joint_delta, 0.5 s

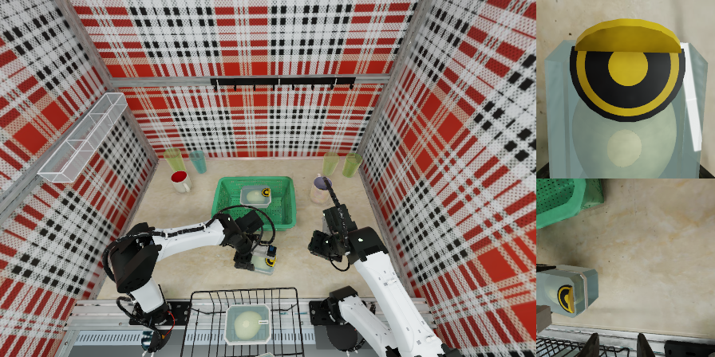R joints 17 49 54 -72 -13 35, 160 -218 171, 29 32 -90, -21 -90 -39, 28. L joints -55 101 68 -44 15 46, 170 -12 52, -9 -32 -94, -98 22 2, 82. Camera -123 -72 866, 65 1 -76, 0 -100 -1

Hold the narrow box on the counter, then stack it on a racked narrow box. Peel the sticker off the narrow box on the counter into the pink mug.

R809532453637658825499 L522472433628598510512
